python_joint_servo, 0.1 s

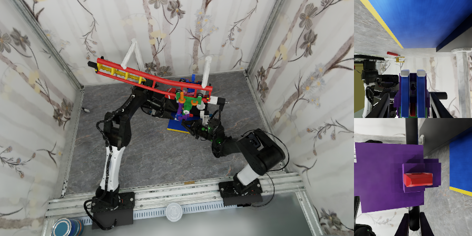R joints 26 91 22 57 -25 82, 320 -73 127, 62 76 -21, -8 -20 -98, 14. L joints -24 141 123 -65 61 -97, 394 -20 114, -30 -81 -50, 93 -36 3, 51. Camera -129 -4 961, 50 -3 -86, -10 -99 -2
right.servo_j([0.446, 1.583, 0.389, 0.990, -0.431, 1.426])
right.gripper.move(0.014)
left.servo_j([-0.412, 2.458, 2.147, -1.132, 1.059, -1.687])
left.gripper.move(0.051)

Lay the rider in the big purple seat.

right.gripper.move(0.000)
left.servo_j([-0.381, 2.477, 2.166, -1.159, 1.082, -1.666])
left.gripper.move(0.052)
